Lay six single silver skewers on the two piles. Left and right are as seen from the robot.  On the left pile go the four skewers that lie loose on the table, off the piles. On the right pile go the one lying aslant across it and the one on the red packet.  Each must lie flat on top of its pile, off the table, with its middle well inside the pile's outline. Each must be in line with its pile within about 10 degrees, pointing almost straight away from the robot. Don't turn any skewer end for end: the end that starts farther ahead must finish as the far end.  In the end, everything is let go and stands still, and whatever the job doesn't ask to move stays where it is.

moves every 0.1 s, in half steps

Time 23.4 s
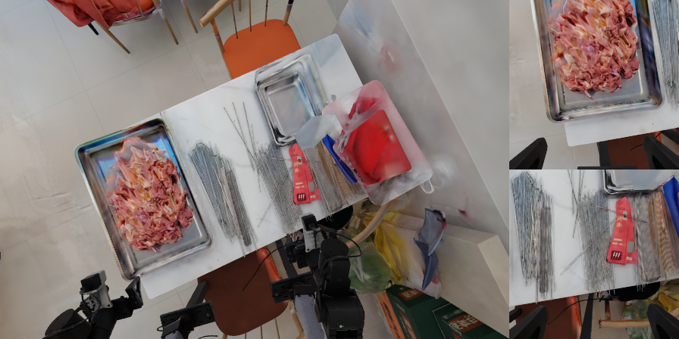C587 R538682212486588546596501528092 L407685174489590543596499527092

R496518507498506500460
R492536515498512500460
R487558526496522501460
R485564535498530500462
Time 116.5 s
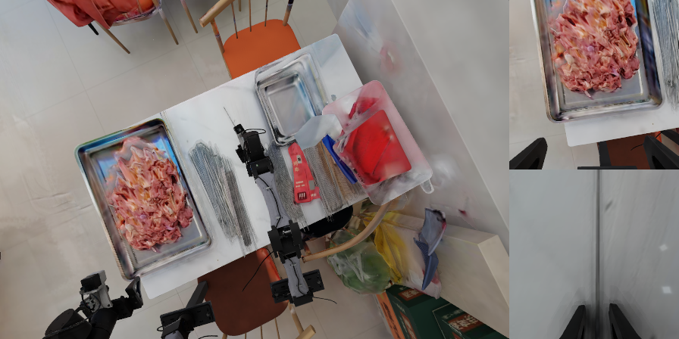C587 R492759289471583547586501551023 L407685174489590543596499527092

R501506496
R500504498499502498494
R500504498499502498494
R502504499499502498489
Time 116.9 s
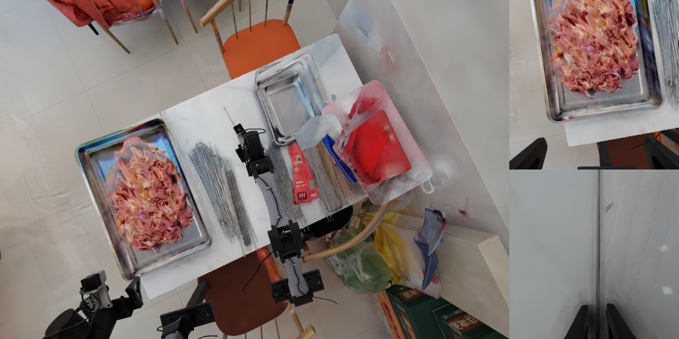C587 R491759289471583547586501552016 L407685174489590543596499527092

R504504499499502498490
R507504498499502498492
R507502498499502496495
R507486498499502496495
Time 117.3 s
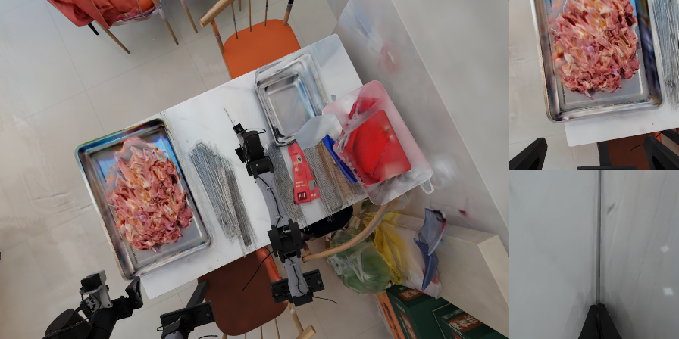C587 R491759290470583547585502552002 L407685174489590543596499527092

R507470498
R507452498
R507436498
R504440501
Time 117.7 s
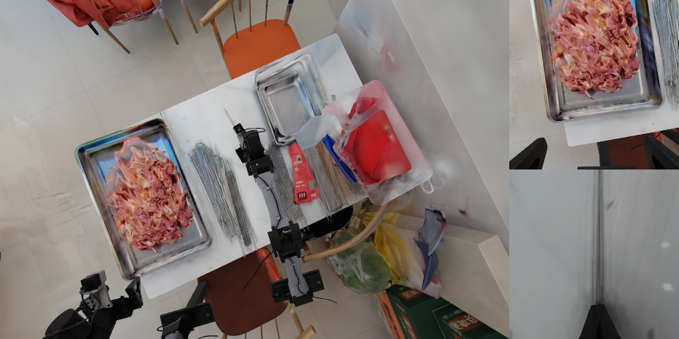C587 R492757288471585544586502552002 L407685174489590543596499527092

R503446505504502499504
R500452508506502501500
R501454511508502502500
R499454512510502502500
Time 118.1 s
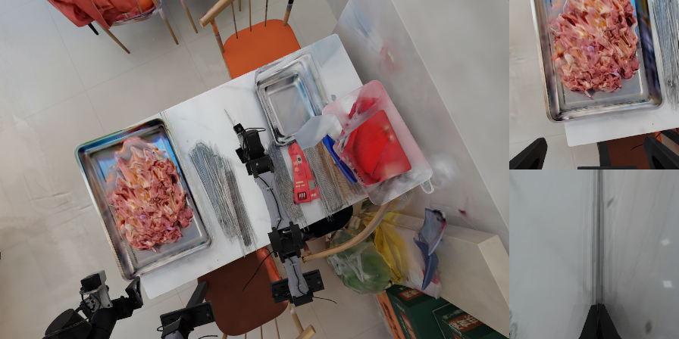C587 R492757287472586543586502552002 L407685174489590543596499527092

R499456514510502502500
R499456514510502502500
R499456512510502502500
R498462510508500502500
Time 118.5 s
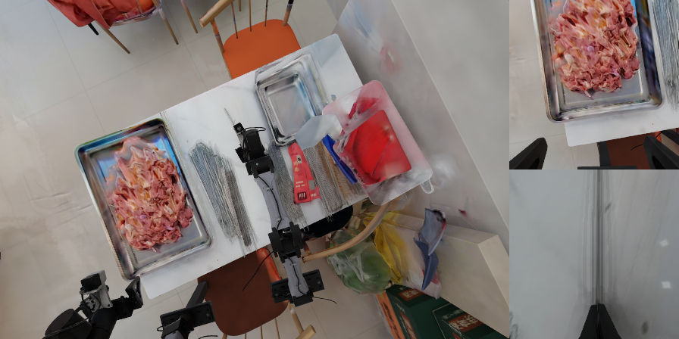C587 R492756288472586544586501551002 L407685174489590543596499527092

R499468506506500501500
R498468508506500501500
R499470506
R499476504
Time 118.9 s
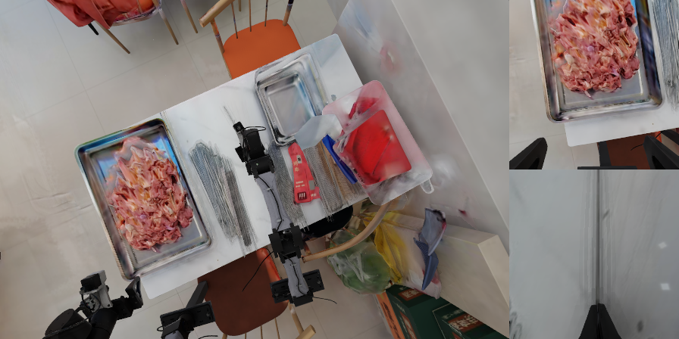C587 R492752289472585546586501551002 L407685174489590543596499527092

R500488500
hold
R501508496
R501512496
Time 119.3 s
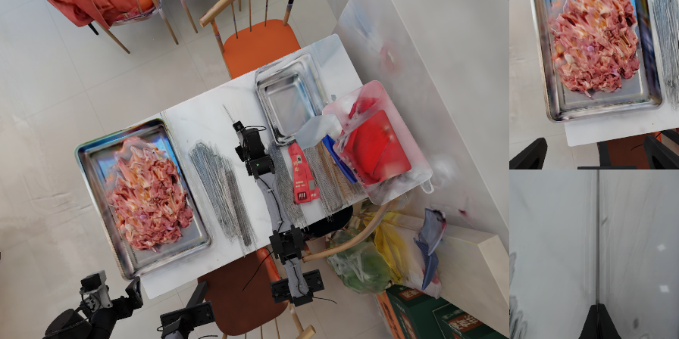C587 R492750289472584547586500551002 L407685174489590543596499527092

R500510498
R500510498
R500510498
R500510498
R500508498
R500508498
R500508498
R491496477500502500500
R482482454
R475468434500504500500
R458440436509506504500
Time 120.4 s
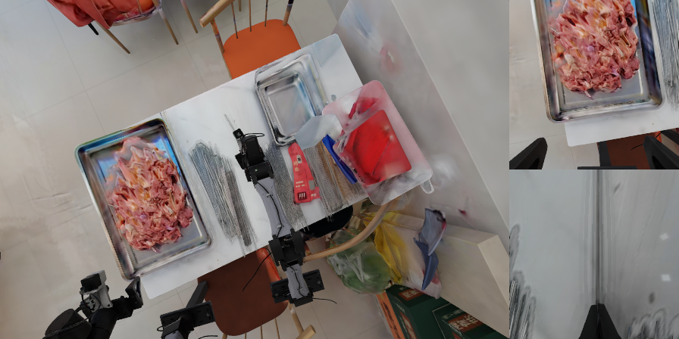C587 R492752279475588541586501550002 L407685174489590543596499527092

R456428446515506506500
R458442446515508506500
R463462443511510505500
R467478440509510504500
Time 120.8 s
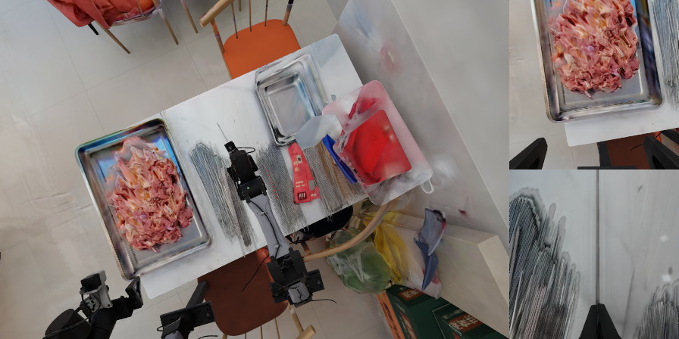C587 R485745267475586544587500549002 L407685174489590543596499527092

R466484436507510504500
R465484436509512504500
R466480438511512507500
R464480437511512507500
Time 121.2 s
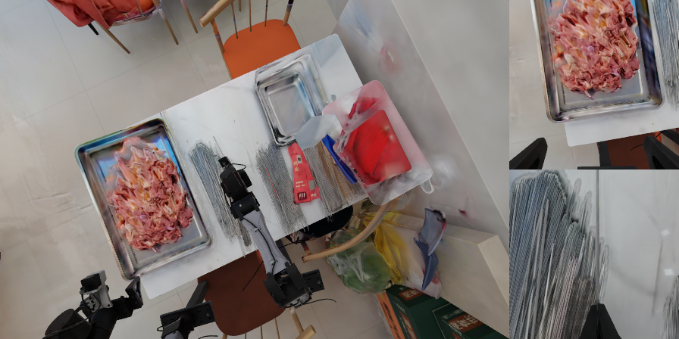C587 R480745254477587544588500547002 L407685174489590543596499527092

R466482438511512507500
R465482440509512504500
R466492436509512504500
R470498439509514504500
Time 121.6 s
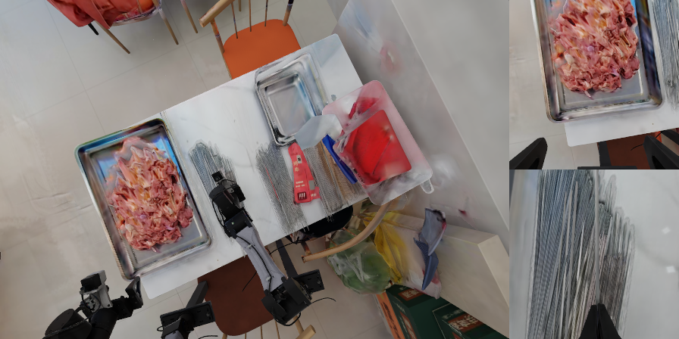C587 R474744241478586545589499545002 L407685174489590543596499527092

R480502456507514504500
R486512474507512506500
R489518485509510506500
R495520488509508506500
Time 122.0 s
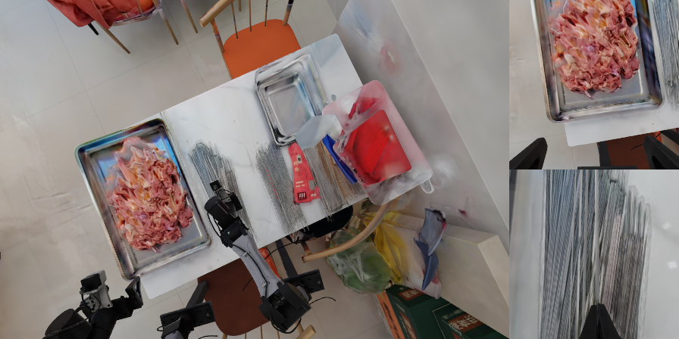C587 R473748234479586546591499542002 L407685174489590543596499527092

R491518496509506504500
R489512503509504506500
R490512508509504506500
R495514505507504504500
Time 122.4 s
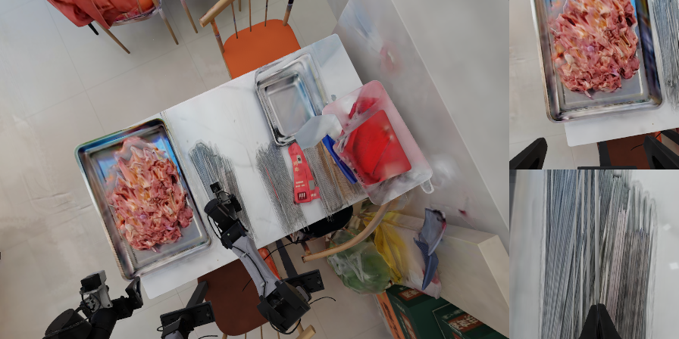C587 R472750234478585548591500541002 L407685174489590543596499527092

R497520503
R495522503
R496528501
R498532500
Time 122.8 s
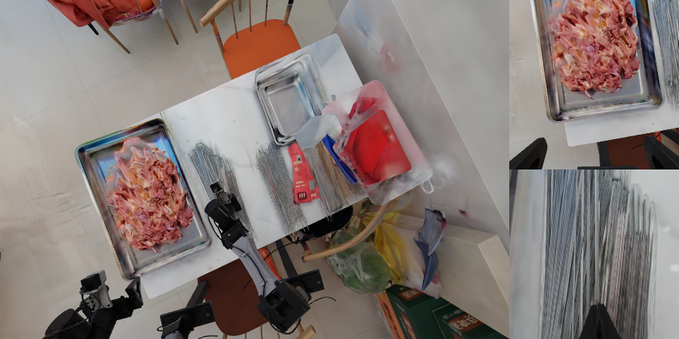C587 R471750234478584550591500541002 L407685174489590543596499527092

R499538498
R499536498
R500534498
R500534498
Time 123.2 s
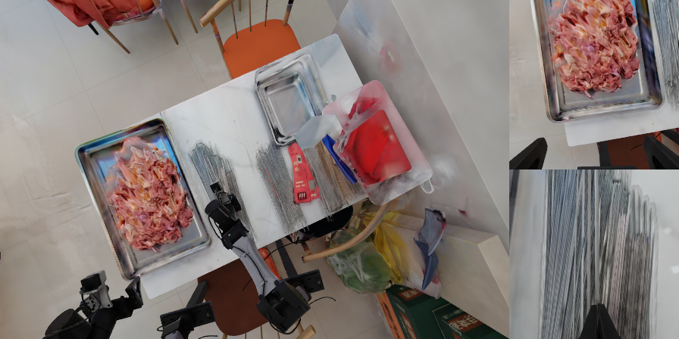C587 R471750235477583550591501541002 L407685174489590543596499527092

R501534496
R501534496
R501534496
R503530497
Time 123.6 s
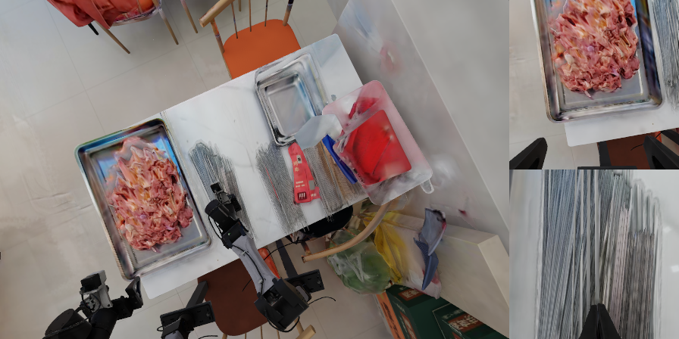C587 R471753234478584550591500540002 L407685174489590543596499527092

R502516499
hold
R497496503
hold
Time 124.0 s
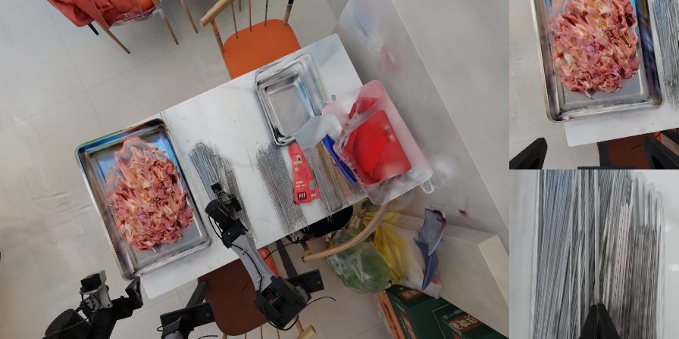C587 R471755234479584550592500540002 L407685174489590543596499527092

hold
hold
R500478500498500500522
R500458498498500500523
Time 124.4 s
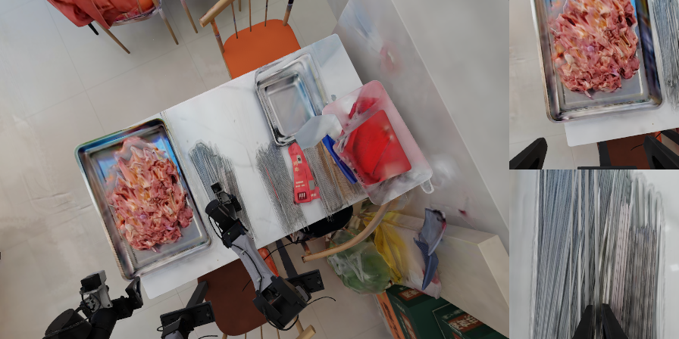C587 R472755234479584550592500540016 L407685174489590543596499527092

R507422487498500500514
R514384479
R523358465
R530348454
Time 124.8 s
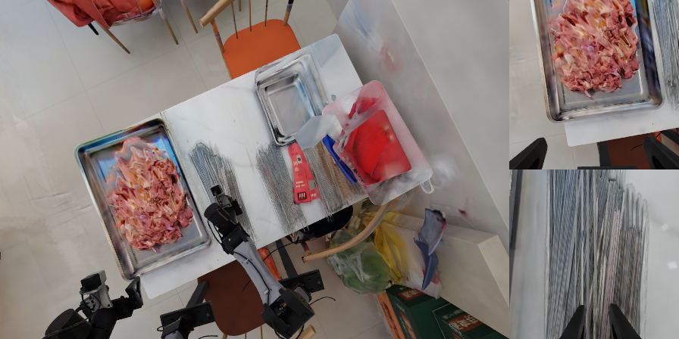C587 R473743231478584550592500540023 L407685174489590543596499527092

R534378453
R536410453
R527448467
R520466478
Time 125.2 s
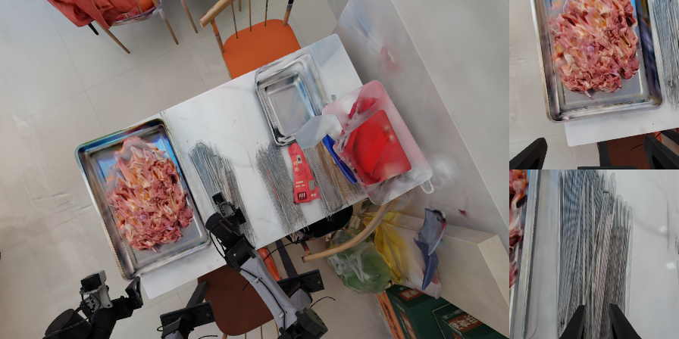C587 R477732226478584550592500540023 L407685174489590543596499527092

R512472486
R508470492
R506468493
R505466495
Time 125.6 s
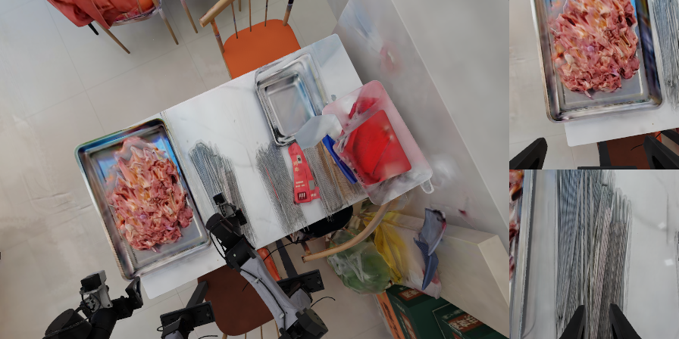C587 R478732225480585548592499540023 L407685174489590543596499527092

R503468497
R500474500
R500488500
hold
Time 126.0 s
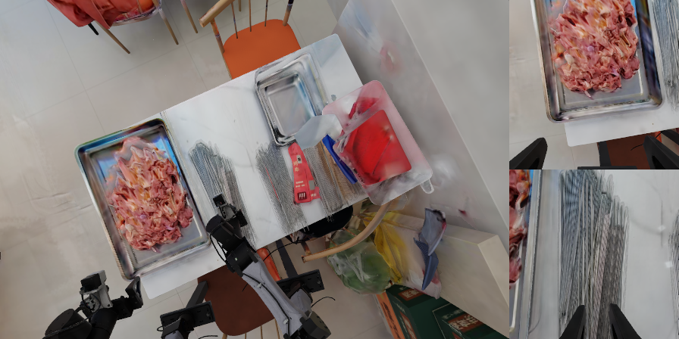C587 R478728225479584550592500540023 L407685174489590543596499527092

hold
hold
hold
hold
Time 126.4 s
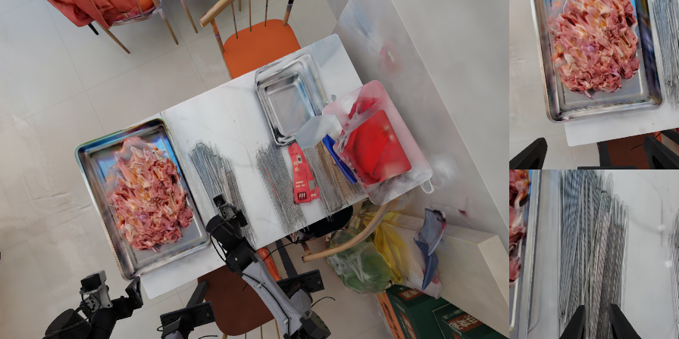C587 R478728224479584550592500540023 L407685174489590543596499527092

hold
hold
hold
hold
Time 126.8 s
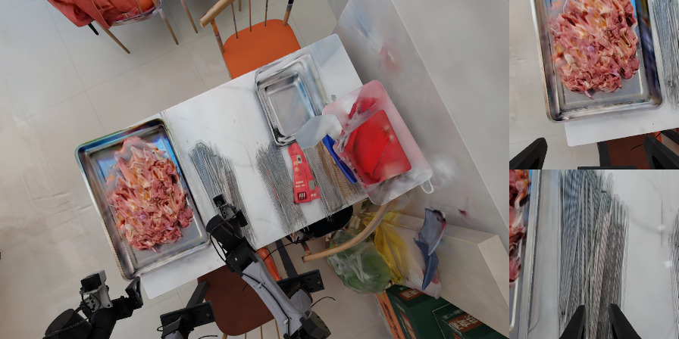C587 R478728224479584550592500540023 L407685174489590543596499527092

hold
hold
hold
hold
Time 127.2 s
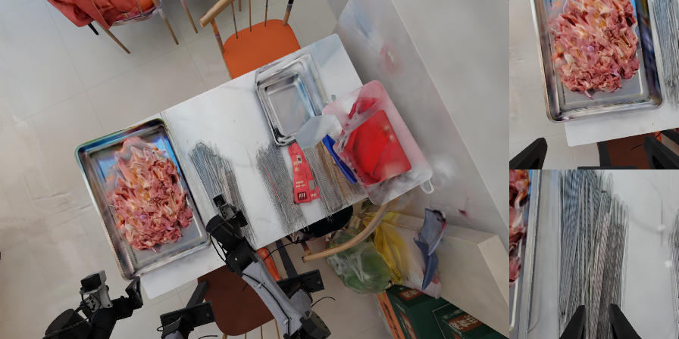C587 R478728224479584550592500540023 L407685174489590543596499527092

done
